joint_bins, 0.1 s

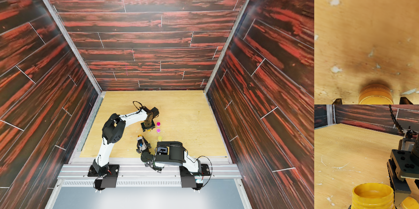R joints 82 123 36 81 60 -2, 198 65 87, 93 37 -6, 38 -92 12, 31. L joints -44 127 97 -61 0 -65, 300 18 17, -2 2 -100, 37 -93 -3, 55. Camera -112 -56 884, 62 0 -79, 0 -100 0

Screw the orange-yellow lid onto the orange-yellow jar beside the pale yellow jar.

128 128 128 128 128 128 51 128 129 127 130 128 128 157
